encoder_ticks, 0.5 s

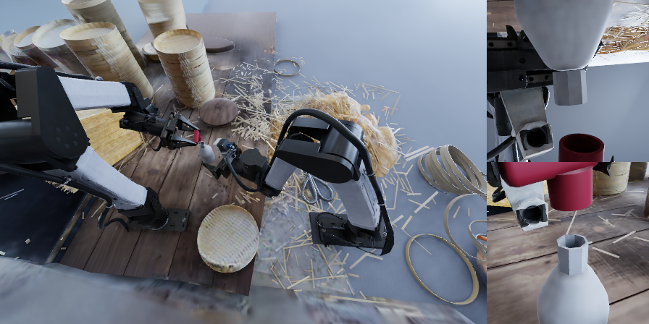R joints 64 131 46 79 1 0, 227 154 66, 45 89 -9, 89 -45 -1, 91. L joints 11 95 57 -76 65 -61, 241 201 154, 2 -92 -39, 100 -1 6, 50. Camera -75 3 564, 49 6 -87, 7 -100 -3
2777,3534,2567,2948,2059,2053,91,2175,3128,2698,1188,2792,1356,50

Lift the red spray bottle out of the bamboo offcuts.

2787,3547,2541,2968,2086,2053,92,2163,3143,2676,1193,2820,1338,45
